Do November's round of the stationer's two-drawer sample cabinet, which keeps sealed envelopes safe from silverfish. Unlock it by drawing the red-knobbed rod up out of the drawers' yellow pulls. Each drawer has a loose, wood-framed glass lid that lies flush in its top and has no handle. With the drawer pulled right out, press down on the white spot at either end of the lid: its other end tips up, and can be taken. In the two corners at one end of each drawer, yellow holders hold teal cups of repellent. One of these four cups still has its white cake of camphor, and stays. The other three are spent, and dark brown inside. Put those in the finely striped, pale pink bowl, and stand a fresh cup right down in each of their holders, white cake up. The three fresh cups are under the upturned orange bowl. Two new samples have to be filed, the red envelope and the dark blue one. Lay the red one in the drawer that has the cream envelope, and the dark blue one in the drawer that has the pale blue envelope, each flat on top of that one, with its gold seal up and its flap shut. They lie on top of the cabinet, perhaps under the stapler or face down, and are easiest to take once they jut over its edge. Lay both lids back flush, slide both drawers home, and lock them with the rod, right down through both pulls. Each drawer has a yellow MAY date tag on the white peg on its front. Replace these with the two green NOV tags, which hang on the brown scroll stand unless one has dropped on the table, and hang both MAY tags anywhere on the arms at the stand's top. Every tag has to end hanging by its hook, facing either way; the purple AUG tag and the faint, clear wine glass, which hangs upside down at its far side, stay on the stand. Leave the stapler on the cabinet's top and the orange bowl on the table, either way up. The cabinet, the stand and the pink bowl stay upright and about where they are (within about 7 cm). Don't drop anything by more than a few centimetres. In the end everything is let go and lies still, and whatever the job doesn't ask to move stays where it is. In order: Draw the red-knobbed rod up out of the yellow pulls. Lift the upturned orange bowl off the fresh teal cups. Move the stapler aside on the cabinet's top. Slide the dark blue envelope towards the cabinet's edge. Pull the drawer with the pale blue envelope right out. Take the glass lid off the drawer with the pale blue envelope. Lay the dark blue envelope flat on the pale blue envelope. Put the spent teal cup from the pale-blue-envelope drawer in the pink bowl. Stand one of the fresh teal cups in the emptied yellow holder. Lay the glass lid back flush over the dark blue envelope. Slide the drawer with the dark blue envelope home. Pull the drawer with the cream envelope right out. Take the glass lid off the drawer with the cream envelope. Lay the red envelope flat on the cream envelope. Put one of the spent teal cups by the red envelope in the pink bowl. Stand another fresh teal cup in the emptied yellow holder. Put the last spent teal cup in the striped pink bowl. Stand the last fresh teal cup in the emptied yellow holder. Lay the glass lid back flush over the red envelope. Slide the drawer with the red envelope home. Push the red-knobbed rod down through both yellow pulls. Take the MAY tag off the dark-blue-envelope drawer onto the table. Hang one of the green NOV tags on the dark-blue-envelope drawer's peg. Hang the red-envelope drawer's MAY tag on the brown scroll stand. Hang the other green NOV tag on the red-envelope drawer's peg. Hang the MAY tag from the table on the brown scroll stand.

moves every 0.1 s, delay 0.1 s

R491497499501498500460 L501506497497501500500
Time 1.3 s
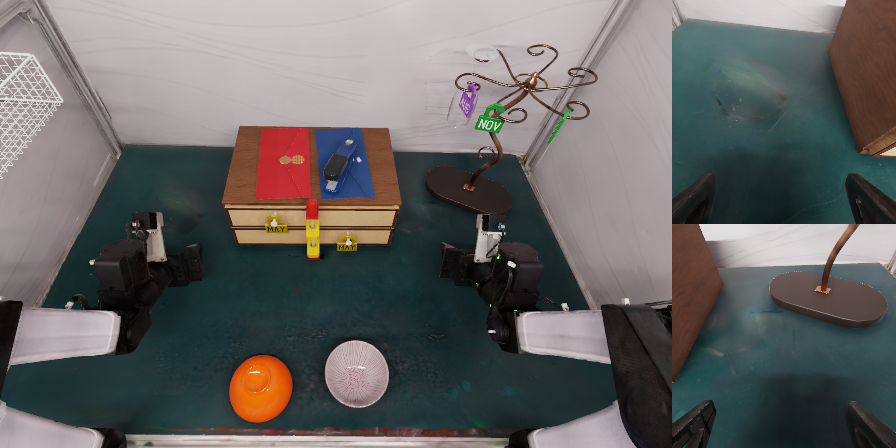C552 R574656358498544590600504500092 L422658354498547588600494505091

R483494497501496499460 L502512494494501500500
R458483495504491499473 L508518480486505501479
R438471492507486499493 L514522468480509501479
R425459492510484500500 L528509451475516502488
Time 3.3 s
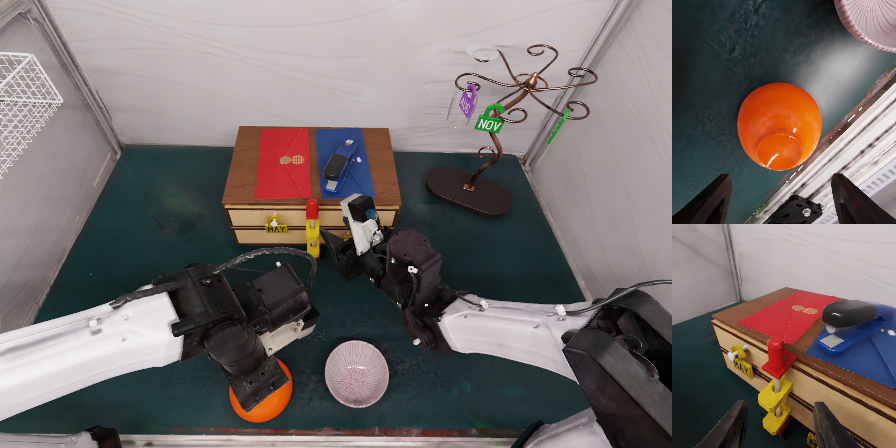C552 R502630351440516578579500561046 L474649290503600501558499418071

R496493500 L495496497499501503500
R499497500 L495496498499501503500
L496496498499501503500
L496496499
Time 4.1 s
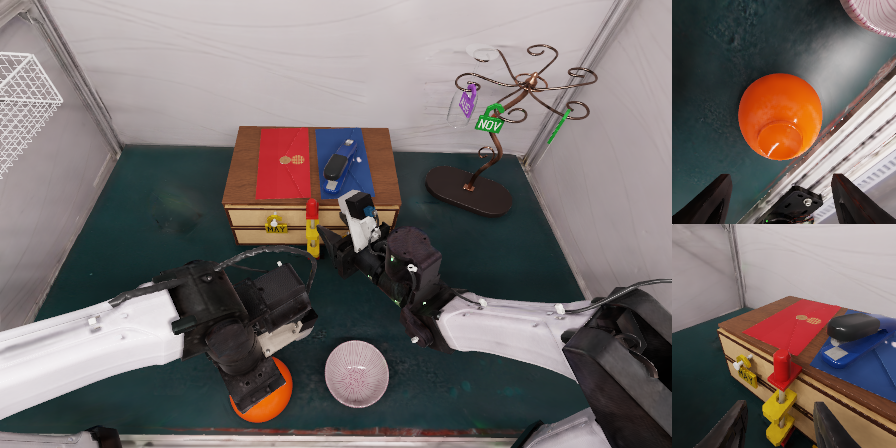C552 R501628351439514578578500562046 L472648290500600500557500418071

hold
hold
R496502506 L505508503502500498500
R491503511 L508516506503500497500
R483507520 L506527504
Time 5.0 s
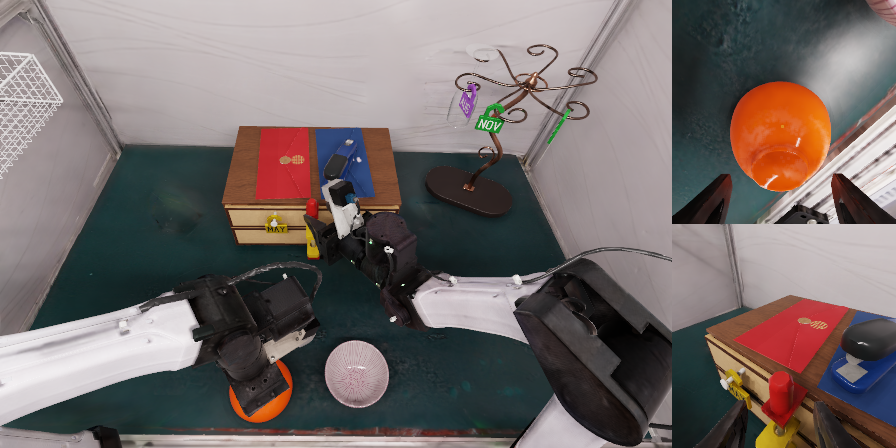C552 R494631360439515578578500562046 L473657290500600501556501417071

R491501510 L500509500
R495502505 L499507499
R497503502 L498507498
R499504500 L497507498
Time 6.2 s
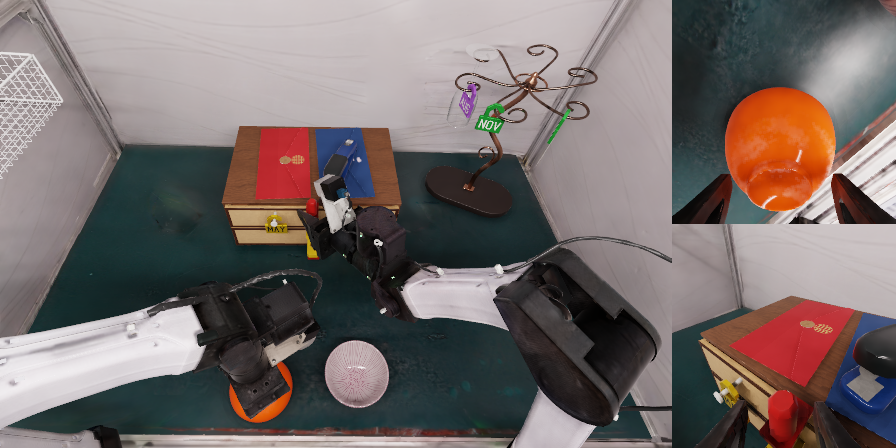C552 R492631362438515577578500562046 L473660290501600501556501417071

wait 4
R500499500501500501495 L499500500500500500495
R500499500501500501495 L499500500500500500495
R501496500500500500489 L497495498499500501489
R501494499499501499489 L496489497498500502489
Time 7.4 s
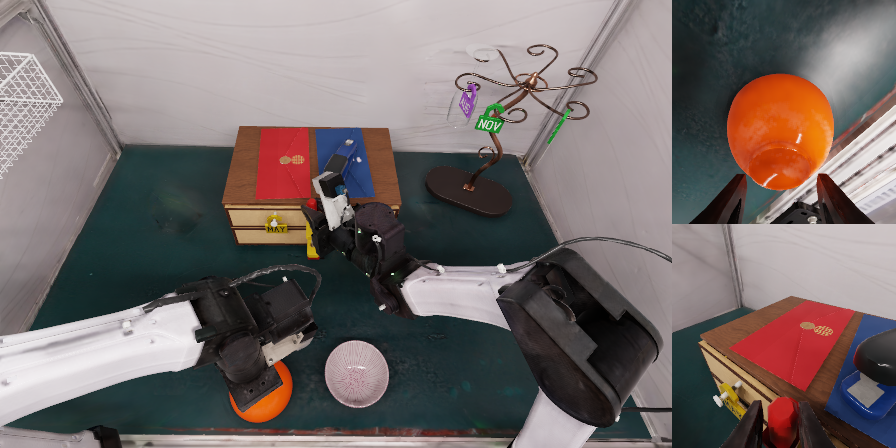C552 R491629363439517577578500562020 L472655289497600499556501417045

R503445496499500499489 L491463517502492497489
R504442496499500499491 L479473527501484498489
R504442495499500499495 L460486540500473500489
R504442495499500499495 L451491549500466500489
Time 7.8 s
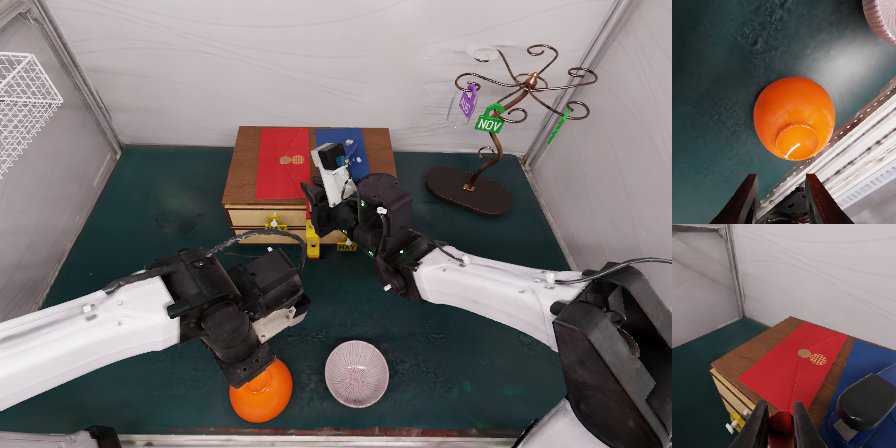C552 R491611363438515577578500562017 L467647297500600501568501427029

R505442495499501500495 L441493545501462499489
R505442495500501500505 L436495538501461499489
R506453494 L430498518500460499490
R506464494501501500500 L427500501500460499492
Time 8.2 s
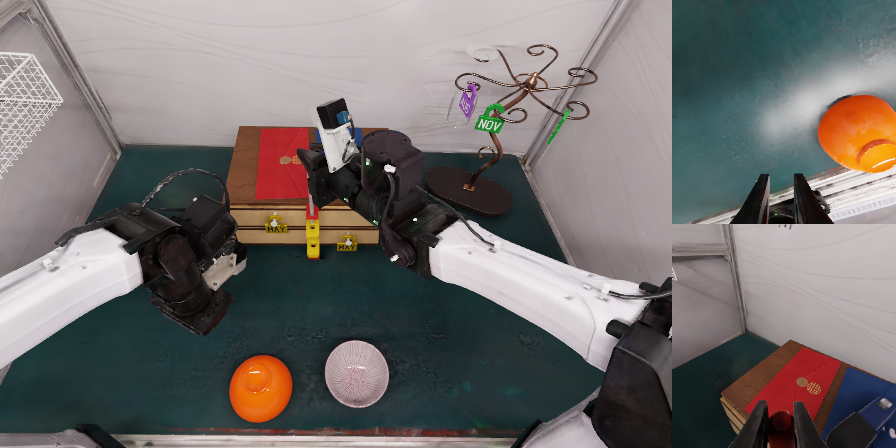C552 R490594364438513577578500563018 L445646311499600501593501463013

R506479493 L434501491502464499493
R506489493 L444501490503468499495
R506492494 L460510492502479499500
R505489494 L471519493501487500500
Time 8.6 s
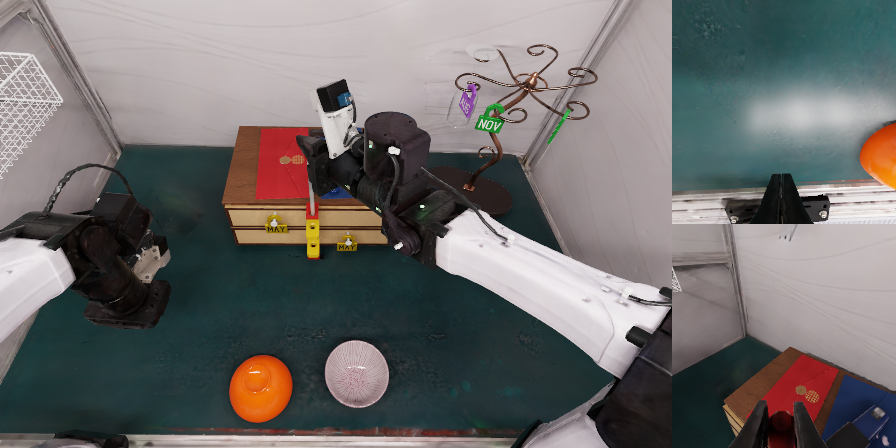C552 R490591364438514577578500563018 L424648308499600501600501500000

R506489494 L485522496500494499500
R506489494 L494518499
R505490495 L498509504
R504493496 L499503505
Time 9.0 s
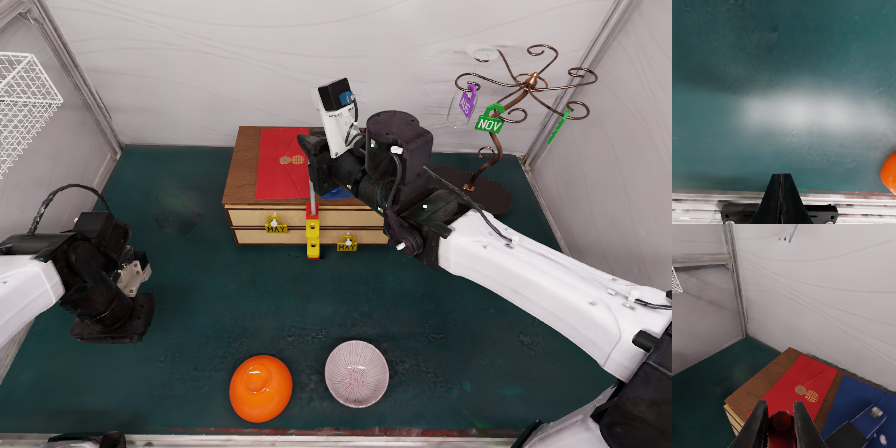C552 R492589363438513578578499562018 L421655305499600498600501505000

R501497498 L499499506
L499498504
L499499503
L499498503
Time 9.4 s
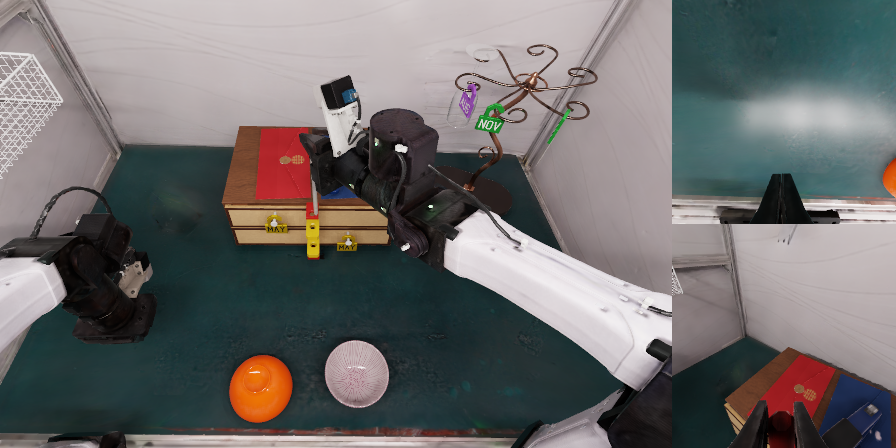C552 R492589362439514578579499562018 L420655306499600500600501505000

L500498502
L500499502
L501499501
hold
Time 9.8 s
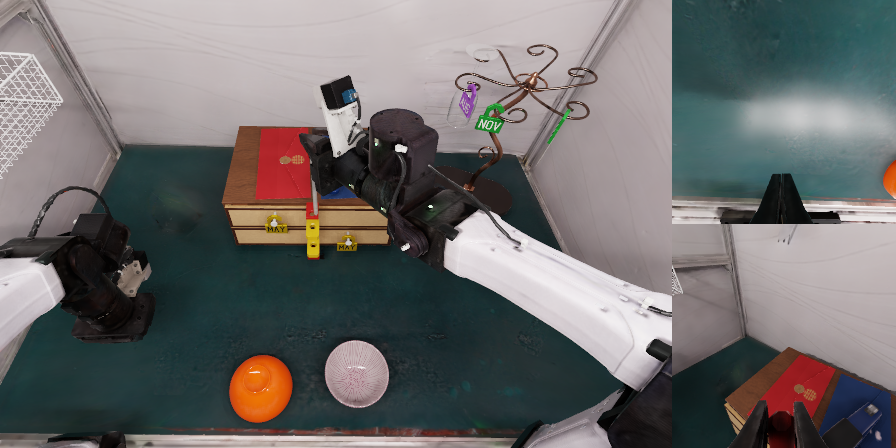C552 R492589362439514578579499562018 L420655306499600501600501505000

hold
hold
hold
hold
L506496496498506500540
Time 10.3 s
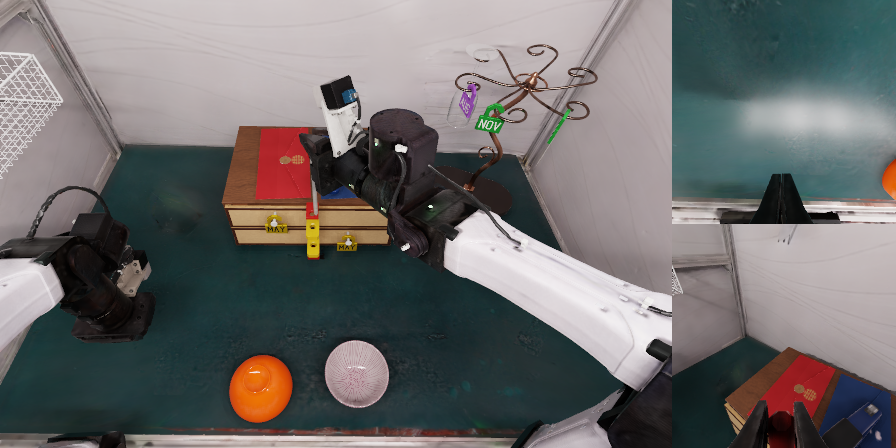C552 R492589362439514578579499562018 L420655306499600501600501505000

L511492492497512500540
L532486488498524500540
L550480486500534500531
L568481483501541500522
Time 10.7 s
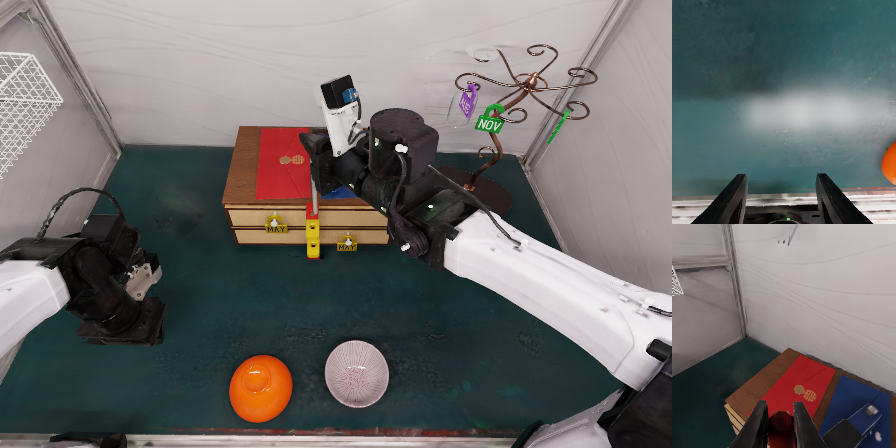C552 R492589362439513578579499562018 L429653304499600500599501485063

L575486480501542500507
L577492476500541501500
L576495476499538501500
L567496480499532502500
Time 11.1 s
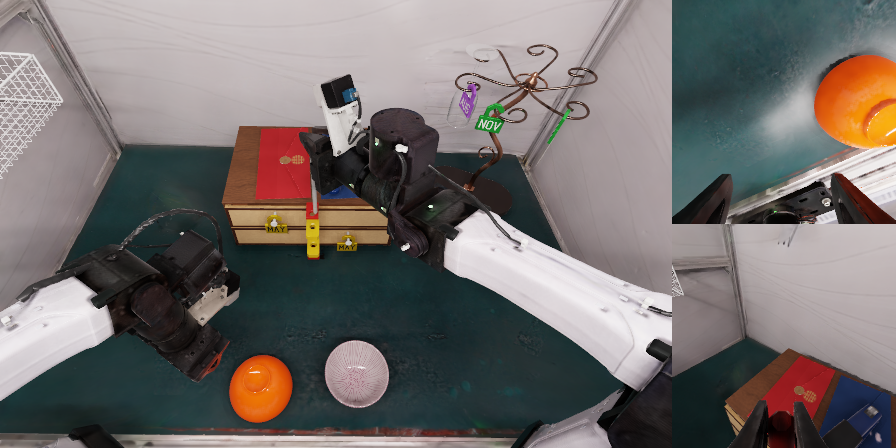C552 R492588362439513578579499562018 L455649295501600502577501437070

L559496485500527502500
L542495491501518501500
L530495496501512500500
L516497500501506500500
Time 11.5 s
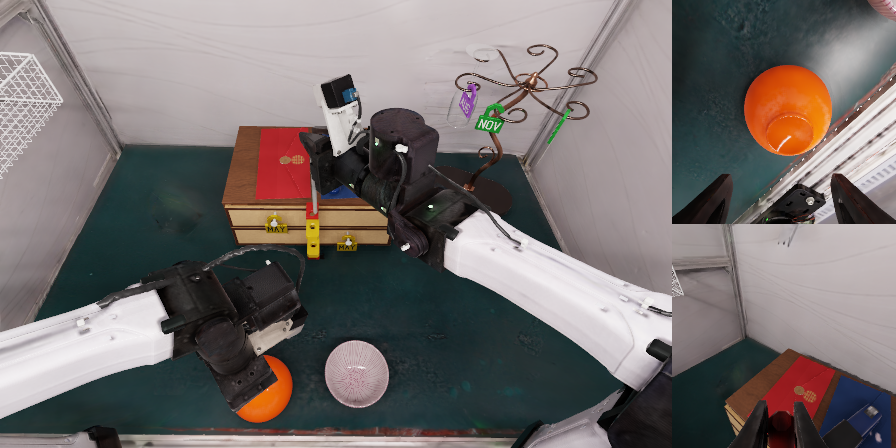C552 R492588362439513578579499562018 L471649290500600501558500419070

L509498501
L505499501
L504499502
L504499502
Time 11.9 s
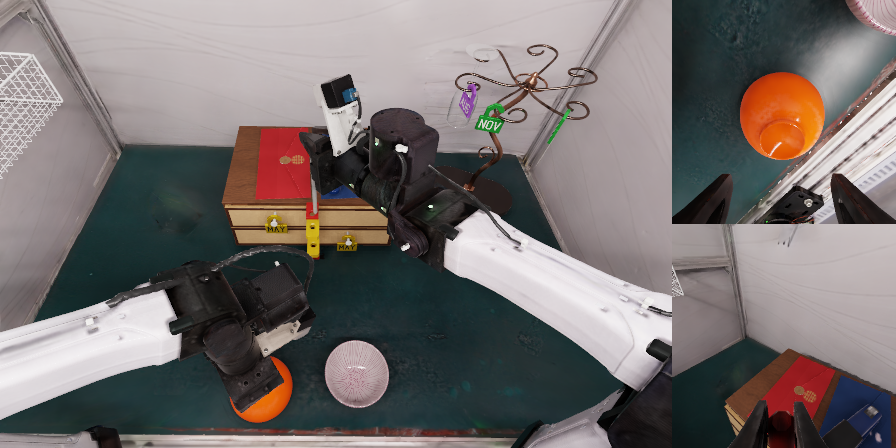C552 R492588362439513578579499562018 L472648290500600501557500418070

L504499502
L504499501
L502499501
hold
hold
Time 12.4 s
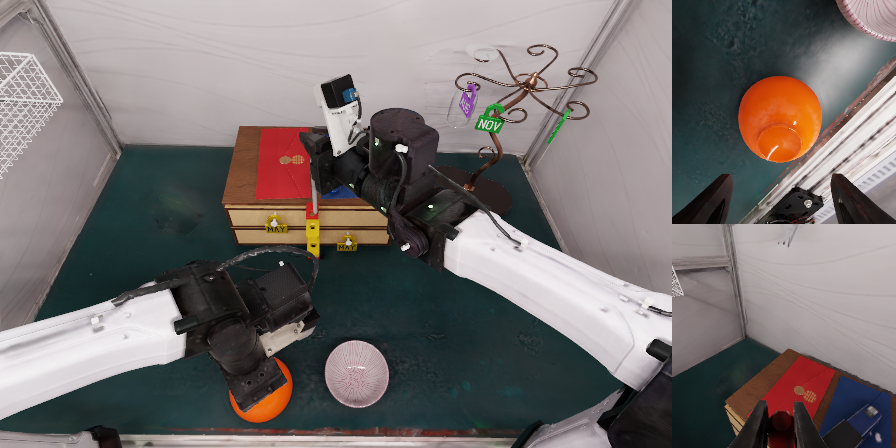C552 R492588362439513578579499562018 L473648290501600501556500417070

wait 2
L502508502501499499500
L505517504502499498500
L502527503501499499500
L497535499
L495531498499499502500
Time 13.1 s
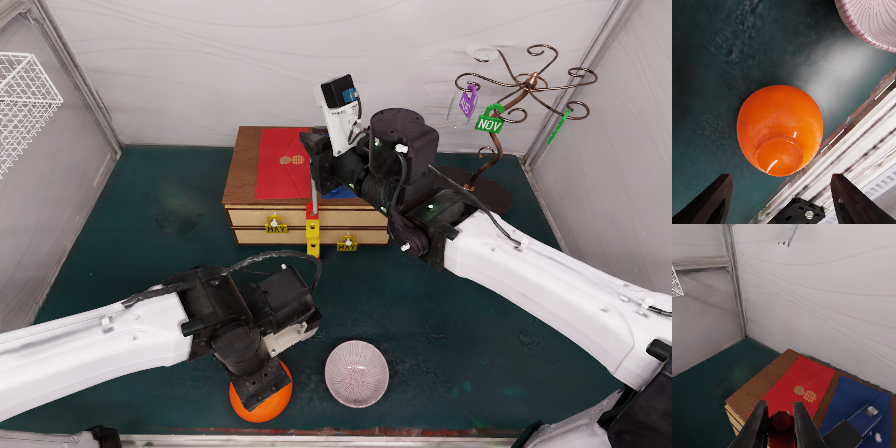C552 R492588362439513578579499562018 L474654290501600501556500417070

L497524499
L499514501
L498509500
L497507499
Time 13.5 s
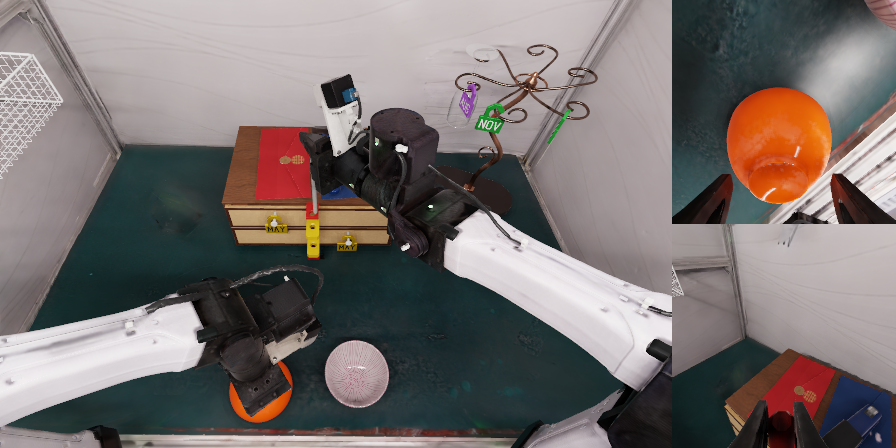C552 R492588362439513578579499562018 L474658291501600501556500417070

L496506498
L495506497
L495505498
L497502499
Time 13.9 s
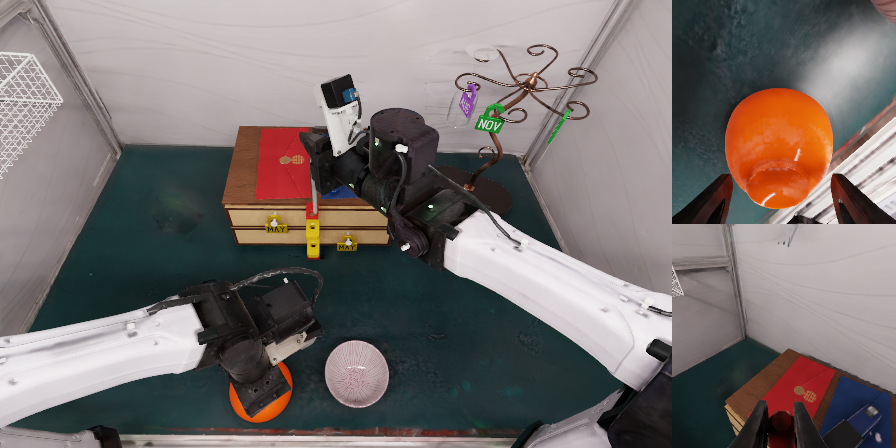C552 R492588362439513578579499562018 L473659290500600501556500417070

hold
hold
hold
L500499500500500500495
L500499500500500500495
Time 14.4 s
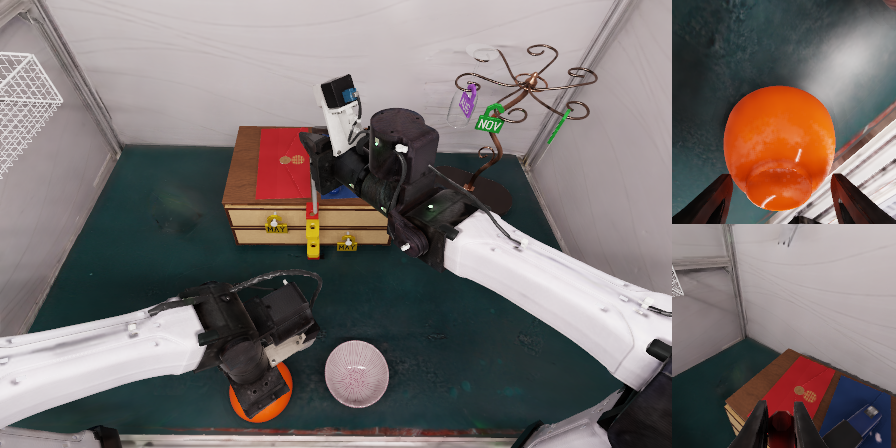C552 R492588362439513578579499562018 L473660290500600501556501417068

L500499500500500500489
L500499500500500500489
L500499500500500500489
L500499500500500500489
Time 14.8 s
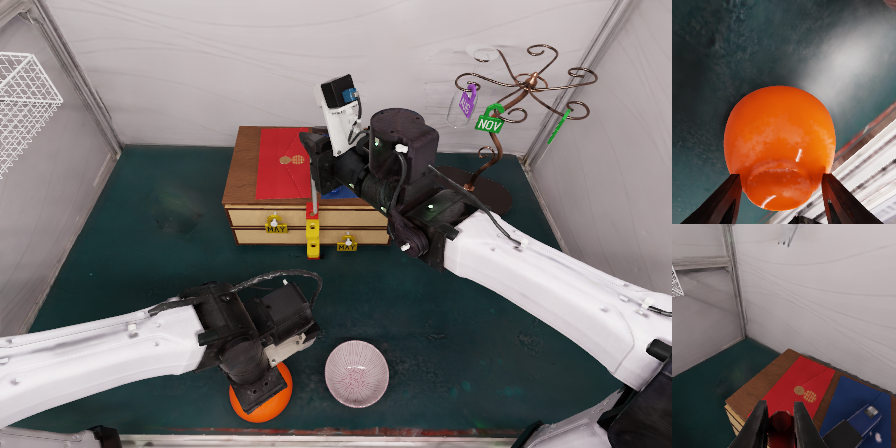C552 R492588362439513578579499562018 L473660290500600501556501417053

L501499499500500500489
L501500499499500500489
L500502499499500501489
L500503500499500501489
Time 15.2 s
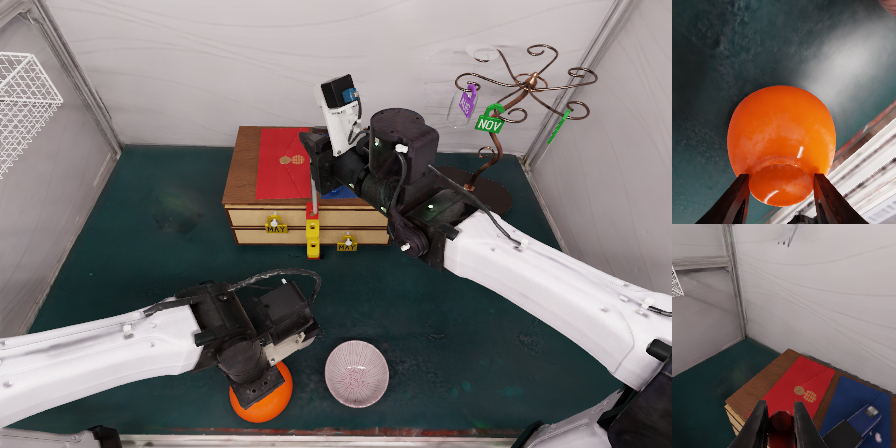C552 R492588362439513578579499562018 L473659290500600502556501417043

L500503499499500501489
L500503499499500501495
L500503499499500501495
L498497498499500502495
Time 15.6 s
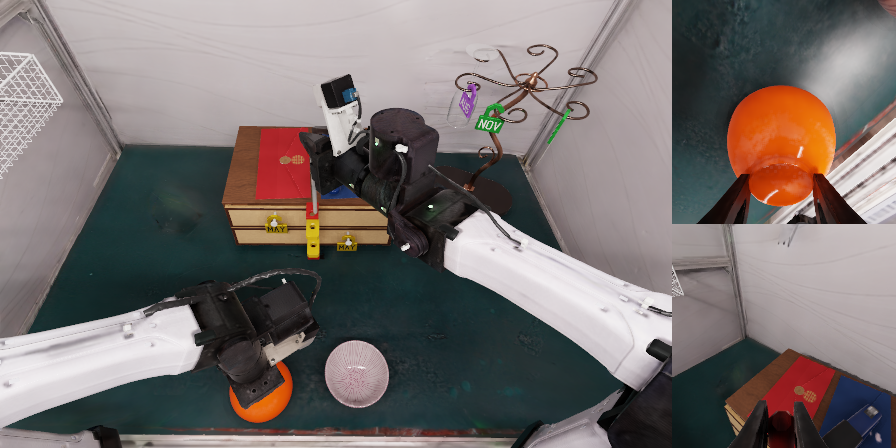C552 R492588362439513578579499562018 L473659290500600502556501417043

L495492497498500503505
L494484496497500503500
L493475495497500503500
L497464500499500500500
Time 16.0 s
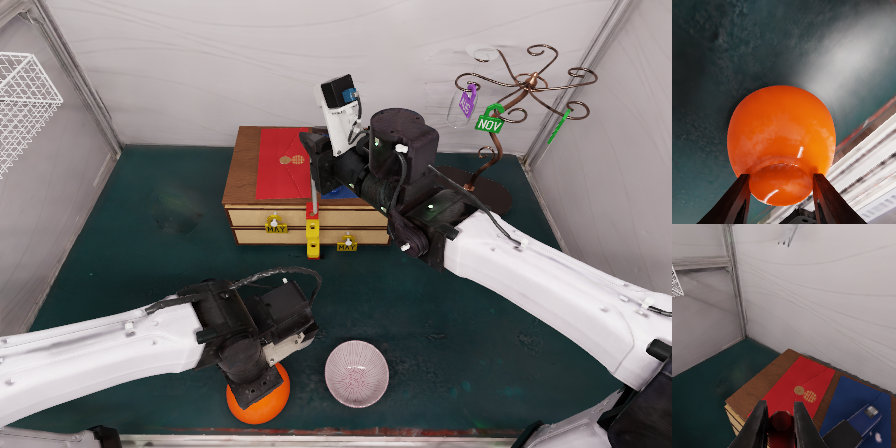C552 R492588362439513578579499562018 L471657289497600500556501417043

L501456505502500498500
L491462516502492497500
L479470526502484497500
L459482539501473498500
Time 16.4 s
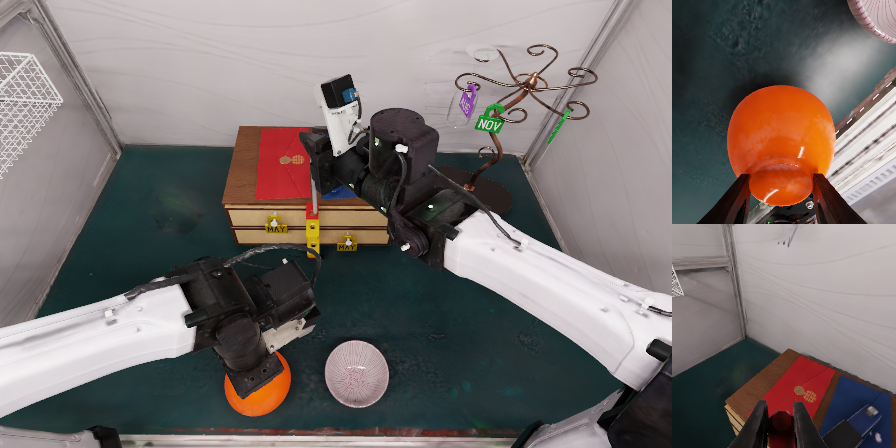C552 R492588362439513578579499562018 L470648294499600500562501422043

L450487548501467499500
L441489544502463499500
L436491537503461499500
L430495516502461499500
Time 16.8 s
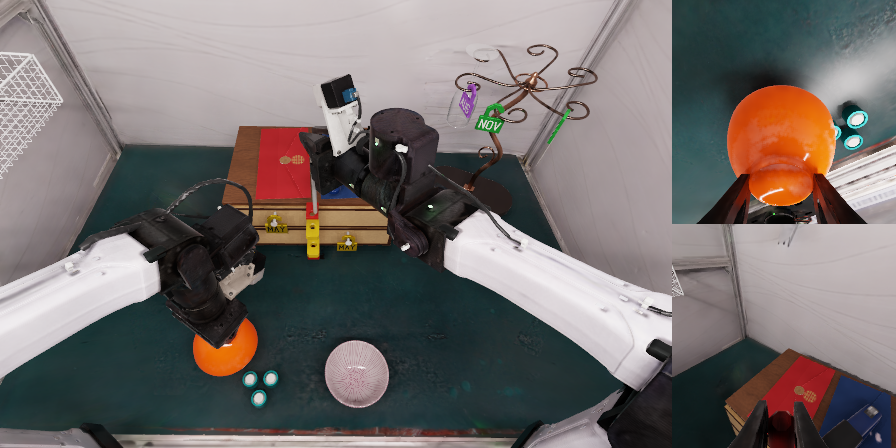C552 R492588362439513578579499562018 L451647309498600499589501454043

L426497500502462499500
L433499489504466499500
L443498489505470499500
L460507491504480500500
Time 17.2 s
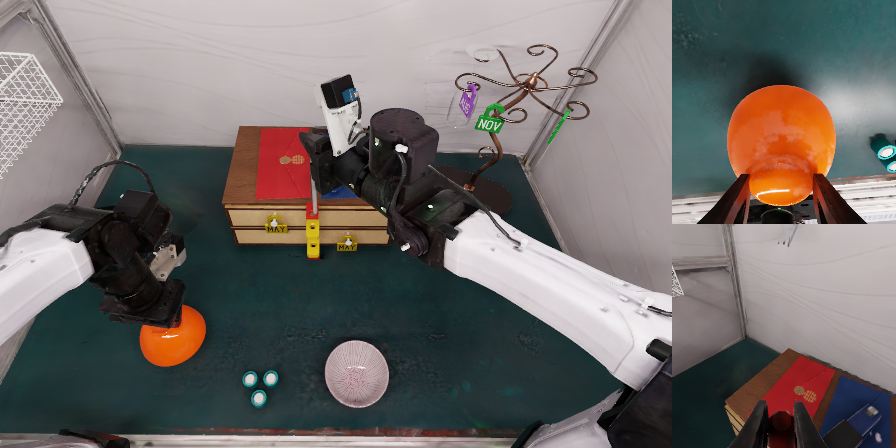C552 R492588362439513578579499562018 L427648309498600499600501495043

L471516494503488500500
L485519495502496500500
L493516498
L498507503504502500500
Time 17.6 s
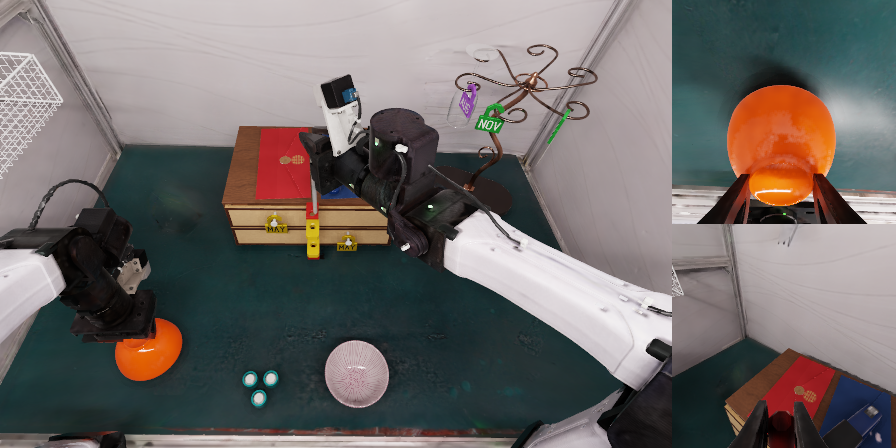C552 R492588362439513578579499562018 L421654305499600497600502507043

L499501505504502500500
L499497505504501500500
L499497504503501500500
L499497503503501500500
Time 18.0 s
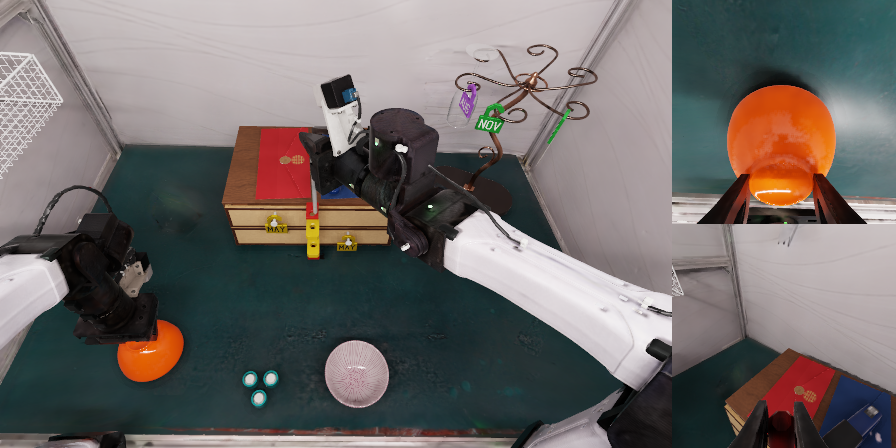C552 R492588362439513578579499562018 L421655306499600498600502506043

L499497502
L499497502
L499497501
L499498500
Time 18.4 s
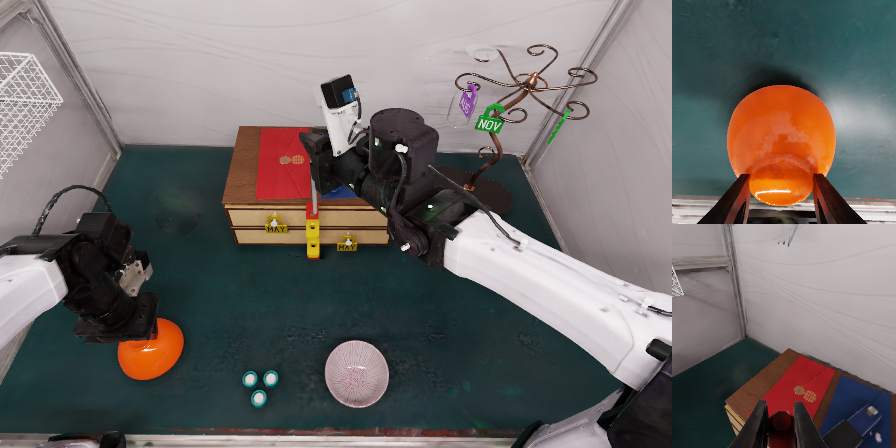C552 R492588362439513578579499562018 L420655306498600500600502506043

hold
hold
hold
hold
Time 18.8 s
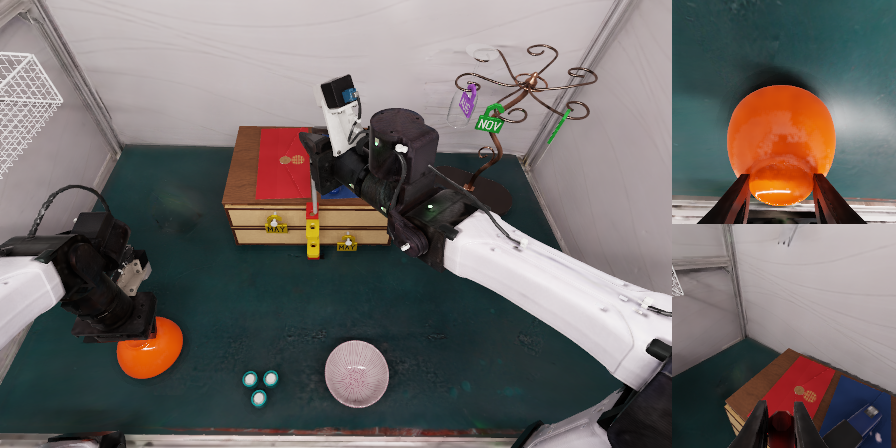C552 R492588362439513578579499562018 L420655306498600500600502505043

R509516498494502496490 L500504501500500500490
R518531495488504491490 L500508502
R537549490480507485490 L500511502
R555564483473510480490 L500512502
R570578480467513477490 L500511501
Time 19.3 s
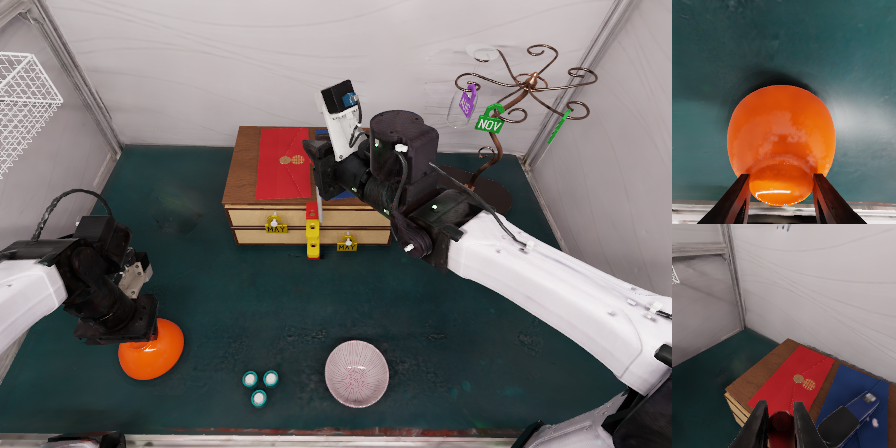C552 R497597360442528577580499560018 L420657306498600501600502505043

R577576478467514478490 L500510501
R578574475467514480490 L500507501
R578574472467514481490 L500505501
R577574470465513481490 L500504501499500500524
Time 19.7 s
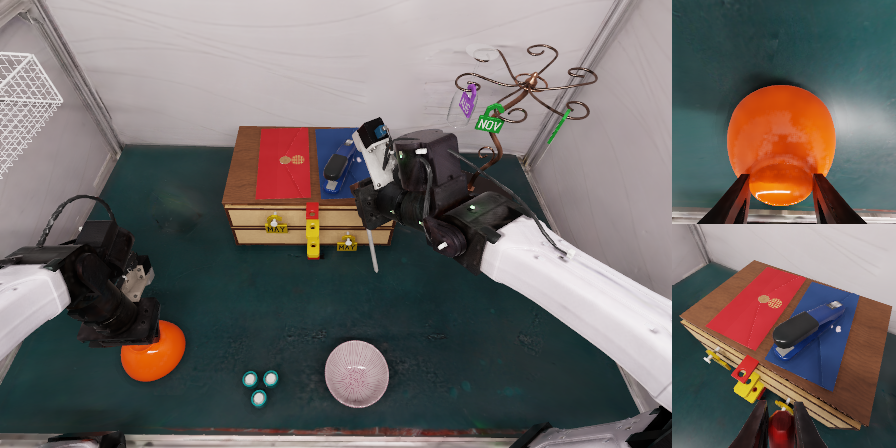C552 R519617356462560570587499549018 L420659306498600502600502505043

R576573468464513482490 L500503500498500500524
R574572467463513484490 L500504499498500500516
R572577465460513484490 L500503499
R569583463455513485490 L500503499
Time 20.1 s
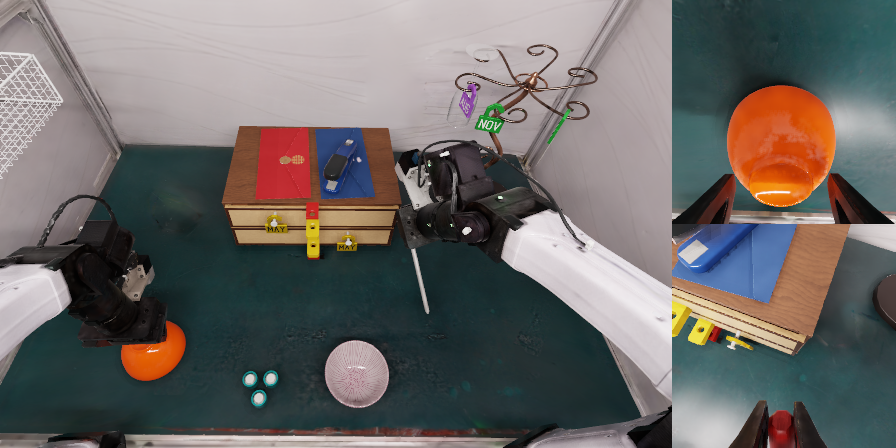C552 R542635351483584552594499533018 L420659307498600501600502505065

R566582462453513486490
R553568471459512490490
R540553482466511493490
R524540484477506496490
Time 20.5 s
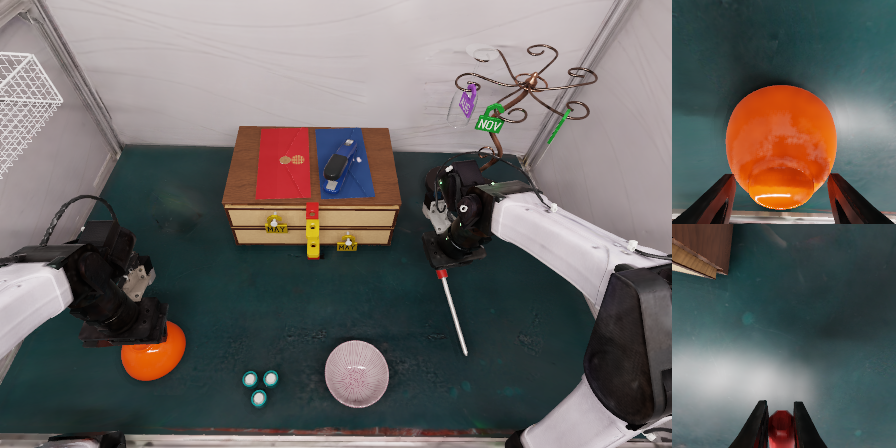C552 R559660346499599515598499519017 L420659307498600501600502505065

R515535482484503498490
R509526479489502499490 L500492497499499500500
R507523480491501499490 L499483495498498500500
R506520482492501499490 L504470505503498502500
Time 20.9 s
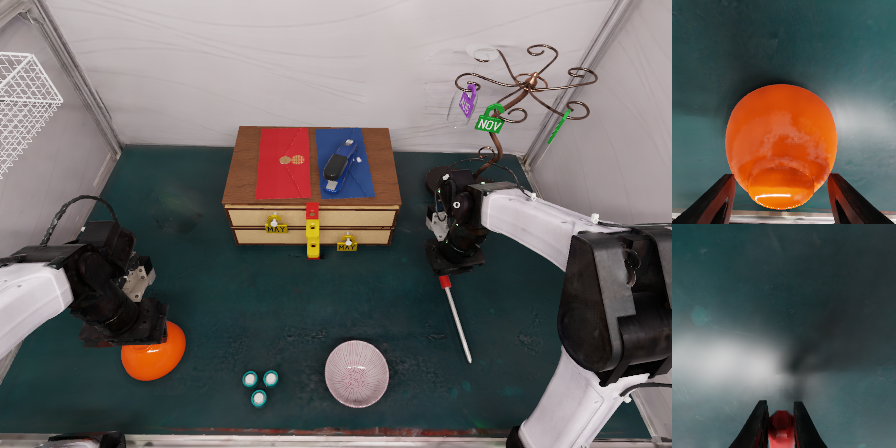C552 R562667345500600506599499517017 L420659305499600499600502505065

R506520483492501499490 L508459517511498505500
R506518484493501500490 L530454531522504507500
R506515485493501500490 L549455537528509508500
R505512486494501500527 L561458544531510506500
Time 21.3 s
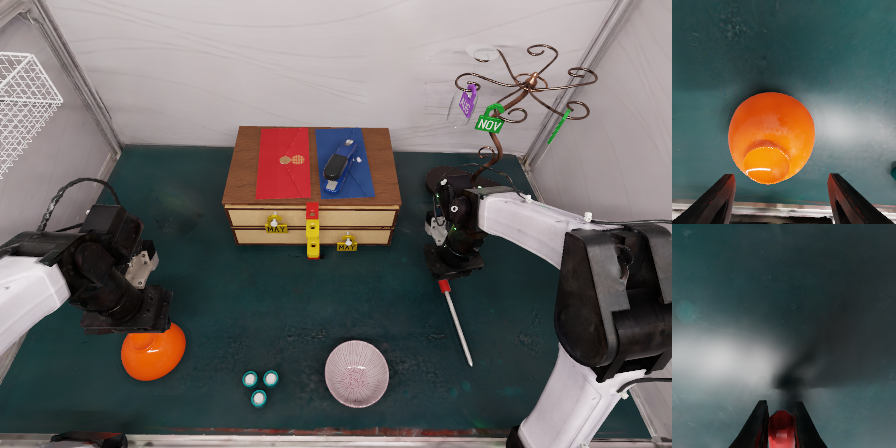C552 R562670345501600505599499517017 L429649311495599513600506497065

R505511487494501500527 L562459553533508503500
R505510486494501500519 L561458561535505500500
R506509483493501499500 L562459565534504498500
R505507485493500499500 L563459567533504495500
